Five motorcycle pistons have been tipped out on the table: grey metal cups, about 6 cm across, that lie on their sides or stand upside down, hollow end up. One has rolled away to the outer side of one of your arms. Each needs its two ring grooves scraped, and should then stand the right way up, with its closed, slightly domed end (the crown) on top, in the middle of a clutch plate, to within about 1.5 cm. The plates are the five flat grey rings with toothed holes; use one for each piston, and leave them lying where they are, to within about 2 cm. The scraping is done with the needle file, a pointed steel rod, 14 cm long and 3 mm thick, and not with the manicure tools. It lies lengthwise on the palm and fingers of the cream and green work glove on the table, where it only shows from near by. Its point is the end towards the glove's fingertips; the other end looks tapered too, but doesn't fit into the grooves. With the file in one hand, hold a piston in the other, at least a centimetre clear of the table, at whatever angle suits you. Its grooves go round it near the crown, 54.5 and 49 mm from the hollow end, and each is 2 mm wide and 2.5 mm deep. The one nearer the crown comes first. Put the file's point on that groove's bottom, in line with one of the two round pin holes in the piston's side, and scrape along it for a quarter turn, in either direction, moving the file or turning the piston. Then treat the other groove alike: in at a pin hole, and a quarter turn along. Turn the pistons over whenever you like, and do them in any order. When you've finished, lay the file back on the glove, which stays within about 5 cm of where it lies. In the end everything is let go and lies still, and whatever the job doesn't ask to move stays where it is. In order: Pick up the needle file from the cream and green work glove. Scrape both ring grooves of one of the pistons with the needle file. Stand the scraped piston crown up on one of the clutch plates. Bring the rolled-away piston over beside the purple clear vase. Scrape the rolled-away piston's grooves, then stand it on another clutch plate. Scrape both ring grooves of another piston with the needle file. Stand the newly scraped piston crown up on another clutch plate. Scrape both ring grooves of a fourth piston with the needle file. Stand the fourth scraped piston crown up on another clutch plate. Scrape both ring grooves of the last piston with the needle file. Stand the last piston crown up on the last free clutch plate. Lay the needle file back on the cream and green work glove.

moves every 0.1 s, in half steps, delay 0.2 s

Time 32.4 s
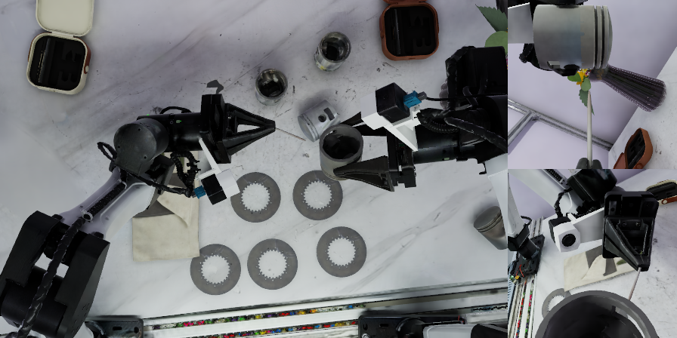C587 R525651266407536491506537593057 L506667277599487505514591460003

R500504502 L502502502
R500504502
R500504502
R500504502
R500504502
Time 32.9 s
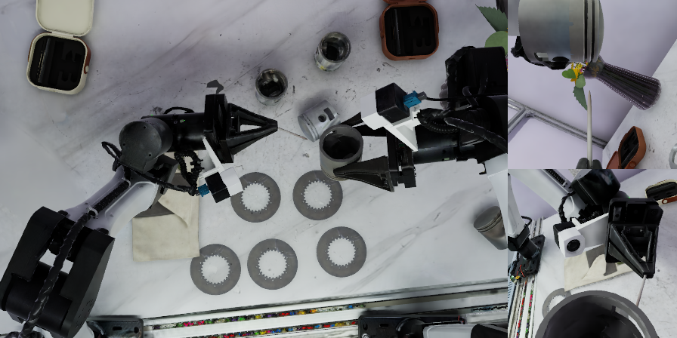C587 R525651266407536491506537593057 L507668278599487506514590459003

R500504502
R500504502
R500504502
R500504502
R500504502
R500504502
R500504502
R500504502
R502504502
R502504502
hold
L510496505500498500498
L521494508498496502498
R500502498 L533492509
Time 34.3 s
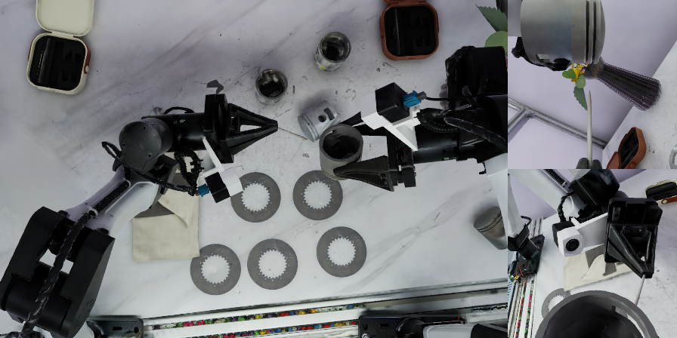C587 R525651266407536491506537593057 L507668278599487505514590458003

R500500494 L539492509
R500500496500496502490 L534492505502498500498
R500500500498492502490 L528494504502500498499
R500500500498492502490 L516500499
R500494500 L508508497
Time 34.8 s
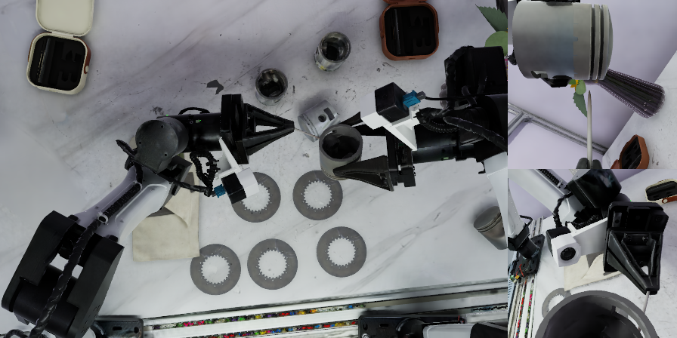C587 R525652266407536490504538592057 L514665277599486505514590458003

R500490494 L504510494
R500488494 L504510494
R500490498 L502512496
R500490498 L502512496
R500490498 L500512496
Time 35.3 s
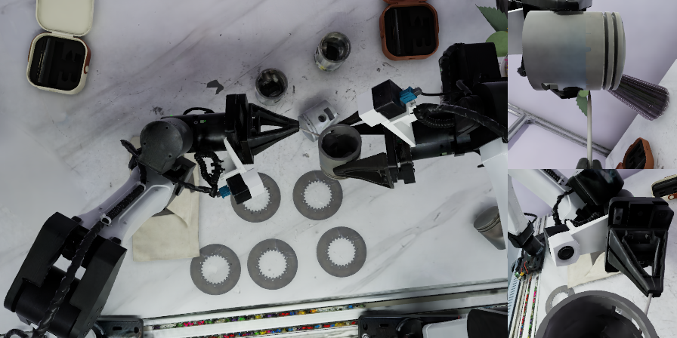C587 R526652266408536487502539592057 L515665277599486506515590458003

R500492498 L500512496
R500494498 L500512498
L500512498
L500512498
L500510500
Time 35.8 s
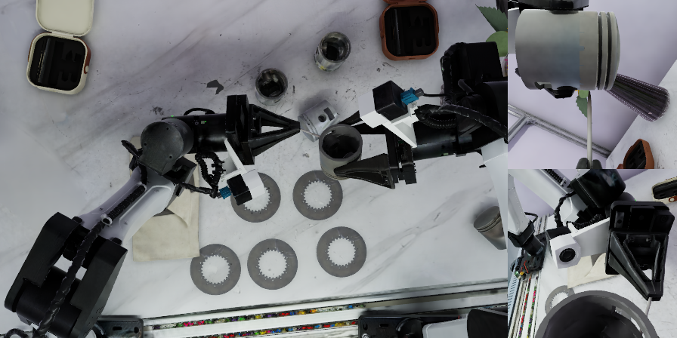C587 R526652266408536487502538592057 L515665277599486505515590459003

L500508500
L500504500
hold
hold
hold
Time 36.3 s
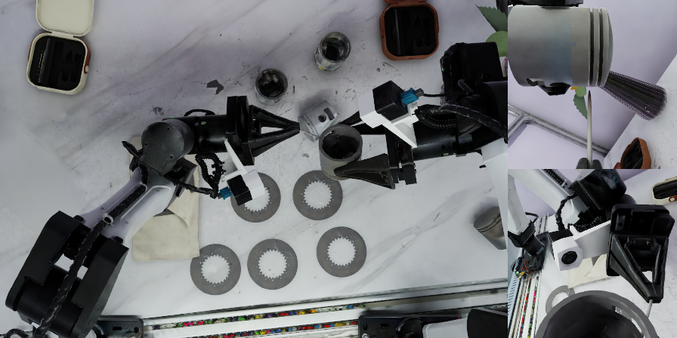C587 R526652266408536487502538592057 L515666277599486505515590458003

L500502500514498503498
L500502498528498504498
L500502496524500504498
L500502494514502503498
L501500492504506502499
L501502490496508504499
L501502490506506502499
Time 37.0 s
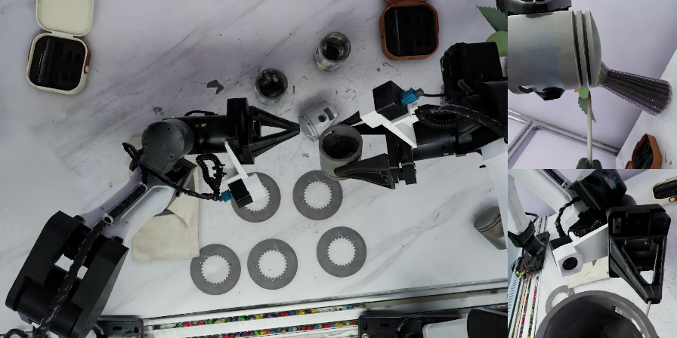C587 R526652266408536487502538592057 L515667276599487504514594469002

L500500494516502503499
L500500494514502501499
L500500494510502501499
L501500492488506501498
L499500492470510502499
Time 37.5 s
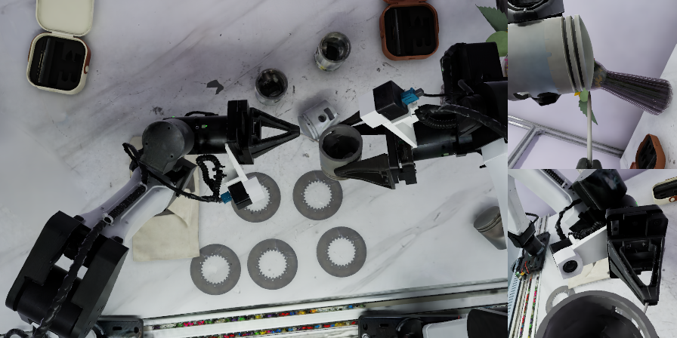C587 R526651266408536487502539592057 L515667276599487503513596474002

L500498496478506500499
L500496500490502501499
hold
hold
L500496498
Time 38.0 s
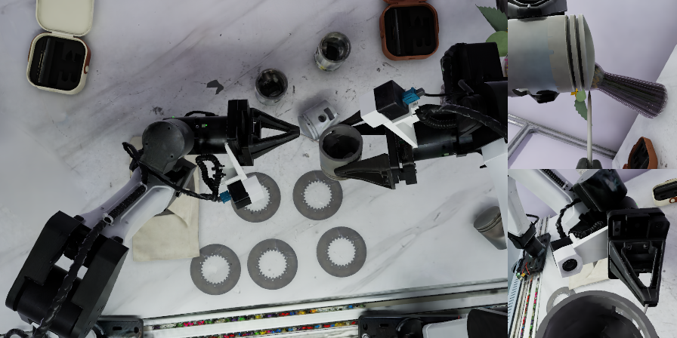C587 R526651266407535487502539592057 L515667275599488502513594467002

L500496498
L500494498
L498494498
L498492498
L498492498
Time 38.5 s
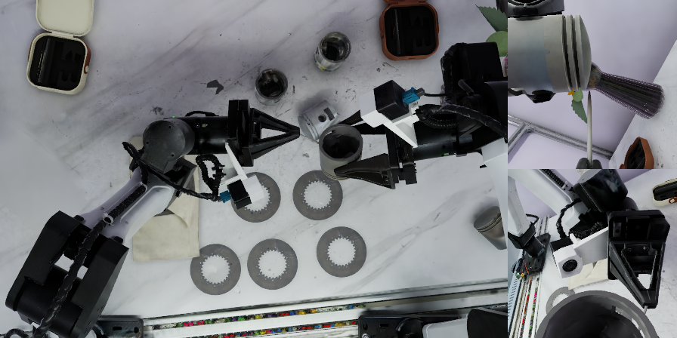C587 R526651266407535487502538592057 L515668275599488502511593466002

L498490500
L498490500
L498490500
L498490500
L498492500
L500496500
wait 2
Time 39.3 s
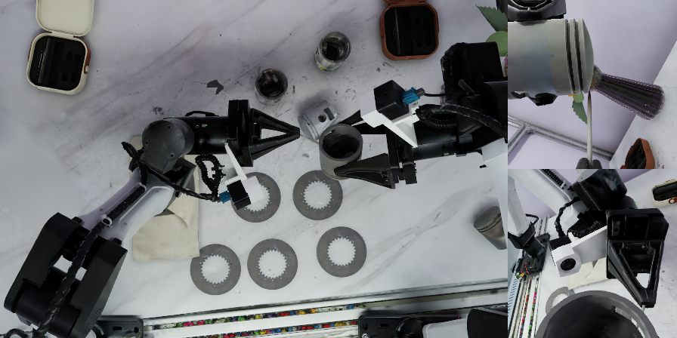C587 R525651266407535487502538592057 L515667275599488502512593466002

L499502512492498497498
L498504520484496497499
L498506524480496496499
L500506524486496497499
L500508524490496497499
R500504500 L502500522494494496499
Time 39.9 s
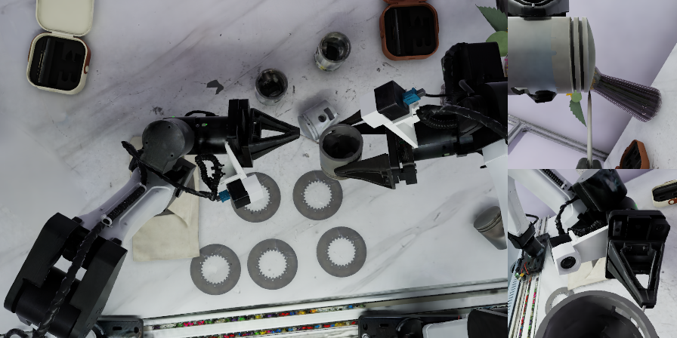C587 R525651266407535487502538593057 L515667275599488502511591460002

R500504500 L502494522496494496499
R500504500 L503494516498494496499
R500504500 L503496510498494496499
R500504500 L503496510498494496499
R500504500 L501496514500494496499
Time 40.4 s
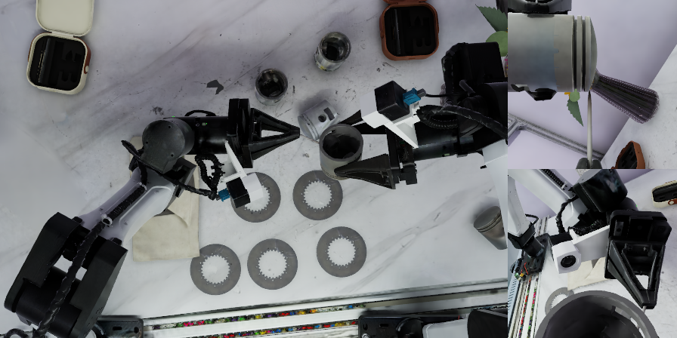C587 R525651266407535487502537593057 L515667275599488502511590458002

R500504500 L499496516500492496499
R500504500 L499496516500492496499
R500504500 L499496514500494496499
R500504500 L499496516500492496499
R500504500 L499496514500494496498
R500504500 L501496512500494496499
R500504500 L499496512500494498499
R502504500 L501496510
L502504502
L502510494
L502512494498506504499
L500512494498506504499
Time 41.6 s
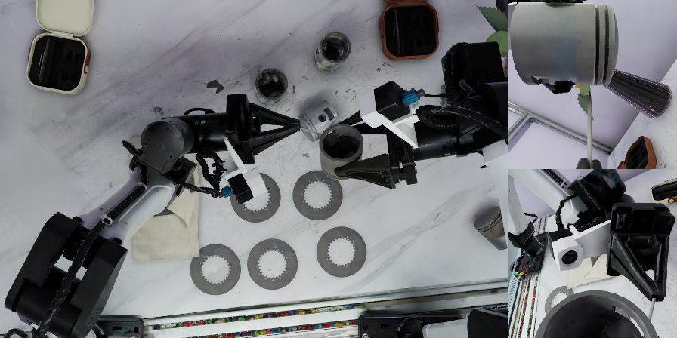C587 R526651266407536487502538593057 L515665278599485507516590460002

L503512492498506504499
L502512494498504504499
L502512496
L500510498
L500508500
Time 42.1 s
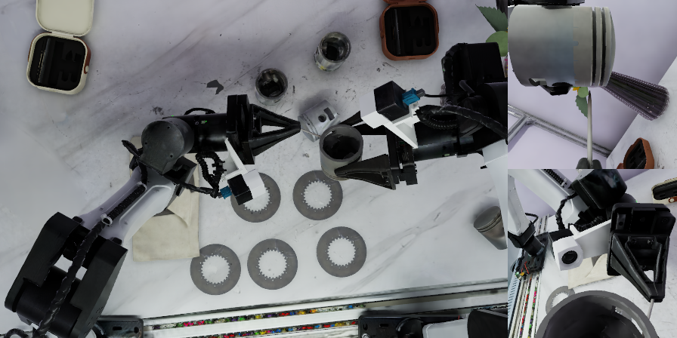C587 R526651266408536487502538592057 L515666277599486505514590459002

L500506500
hold
hold
hold
hold
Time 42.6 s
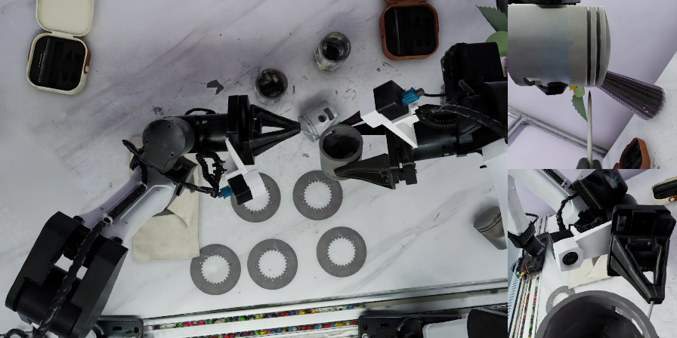C587 R526651266408536487502539592057 L515666277599487505514590459002

L500500498506500500499
L500500498514500501499
L500502496510502501499
L500502494502504500499
L501502490496506500499
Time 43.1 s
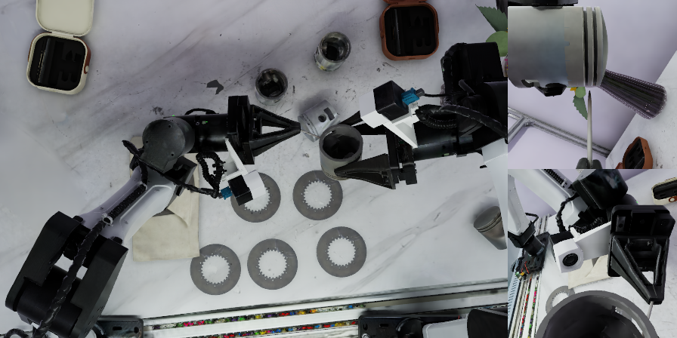C587 R526651266408536487502538592057 L515666277599487504513592462002

L501500488492508501499
L499498490502506500499
L499498492514502501499
L498496494514502499499
L501496492512502501499
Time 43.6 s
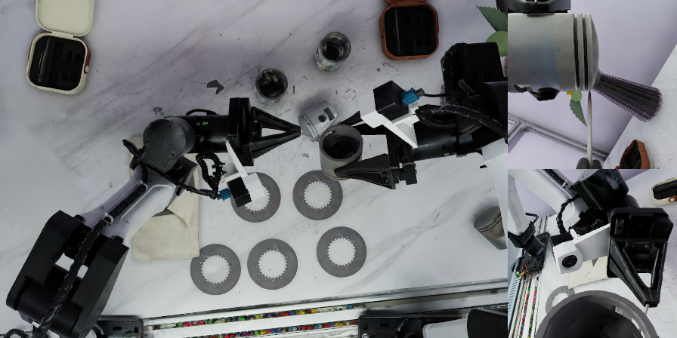C587 R526651266408536487502538592057 L515667276599488502512592462002

L499496492490506499499
L499496492472508500498
L498496498478504498498
L500494502492500497498
L500494502
